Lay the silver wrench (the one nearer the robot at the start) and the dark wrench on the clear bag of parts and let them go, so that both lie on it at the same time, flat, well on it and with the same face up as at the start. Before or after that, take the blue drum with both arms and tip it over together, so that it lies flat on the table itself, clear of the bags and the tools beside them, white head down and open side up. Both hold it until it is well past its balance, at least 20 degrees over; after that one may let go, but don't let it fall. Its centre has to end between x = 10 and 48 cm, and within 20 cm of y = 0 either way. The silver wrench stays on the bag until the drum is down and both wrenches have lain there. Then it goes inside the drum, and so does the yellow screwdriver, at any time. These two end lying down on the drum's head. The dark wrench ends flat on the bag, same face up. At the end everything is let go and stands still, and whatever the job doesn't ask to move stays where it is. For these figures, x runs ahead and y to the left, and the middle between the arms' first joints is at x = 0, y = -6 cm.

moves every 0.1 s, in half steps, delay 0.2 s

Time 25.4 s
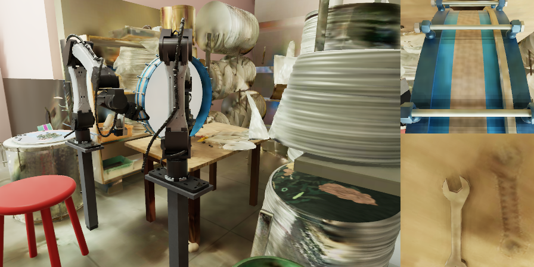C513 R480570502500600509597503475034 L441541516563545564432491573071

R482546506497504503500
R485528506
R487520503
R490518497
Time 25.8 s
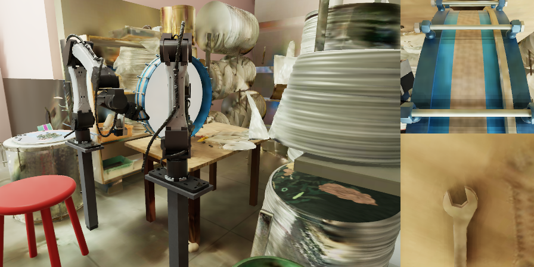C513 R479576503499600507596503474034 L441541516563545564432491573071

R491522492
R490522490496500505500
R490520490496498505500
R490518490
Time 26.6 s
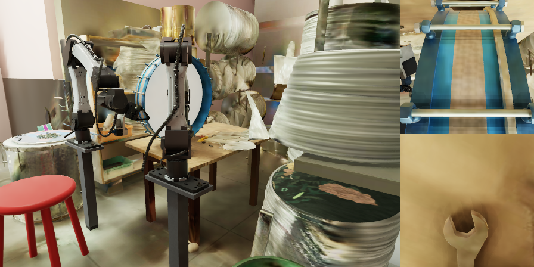C513 R478581503499600508596503473034 L441541516563545564432491573071

R492506488
R492506488
R492506488
R492506488
R492506488
R492506488497500503465
R492506488497500503465
R492506488496498505481
R492506488496498505481
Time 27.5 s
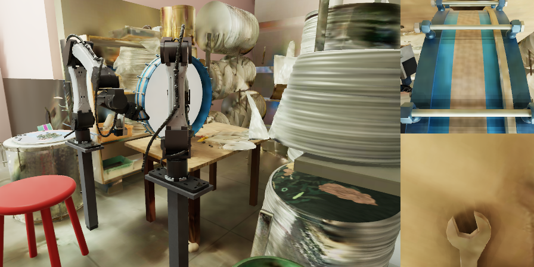C513 R478581504499600509596503473020 L441541516563545564432491573071

R492506488496498505481
R492506488
R492506488
R502460478
R512416469
R534384481499506504490
R550364505505512504490
R562398532509522505490
R559438538506526505490
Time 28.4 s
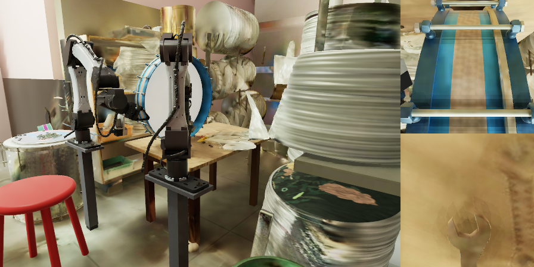C513 R483567504498599510595505468020 L441541516563545564432491573071

R550470533503526505490
R549484545502530507490
R551486554505534507490
R555482563508534506490
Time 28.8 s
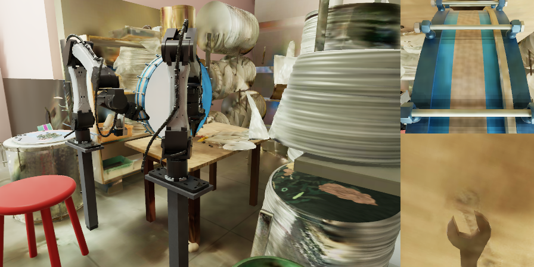C513 R491564510497599513590508458020 L441541516563545564432491573071

R557480567511536506490
R557478569513538506490
R555480568512538504490
R559480571513538506490
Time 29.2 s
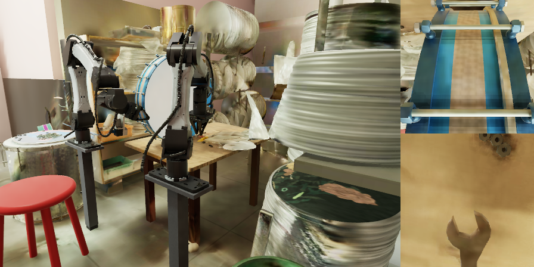C513 R499564521497599516581511443020 L441541516563545564432491573071

R560480575513538506490
R561480570513538506490
R561480570513538506490
R560480569512540504490
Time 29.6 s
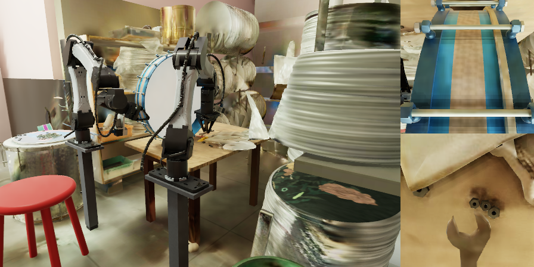C513 R508563533499598521570516430020 L441541516563545564432491573071

R559480566511538506490
R561484565511540506490
R562490560511542506490
R555492553508540506490
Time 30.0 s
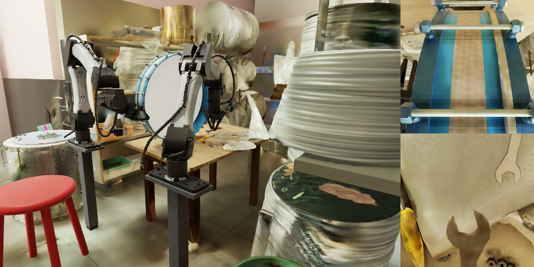C513 R517563545501596528556522420020 L441541516563545564432491573071

R548506549506530505490
R540516543505522504490
R535522536503516503490
R525512520500510503490
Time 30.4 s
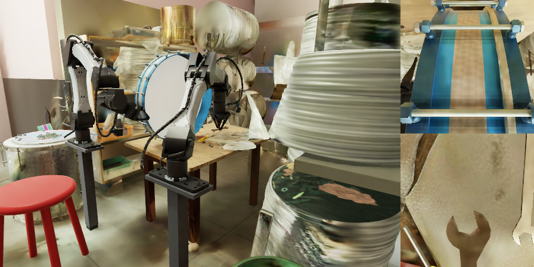C513 R524567556503595531542527413020 L441541516563545564432491573071

R521508515500508500490
R518504512
R518506512
R518508512
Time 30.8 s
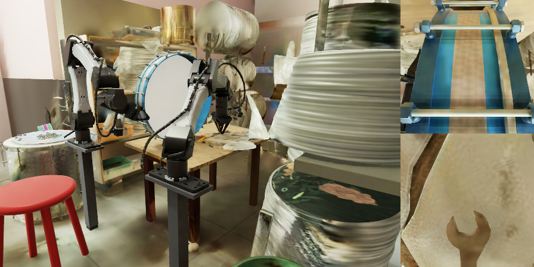C513 R525571558503595530540527412020 L441541516563545564432491573071

R517506511
R518502512
R518498512504504498490
R519498515505502497490
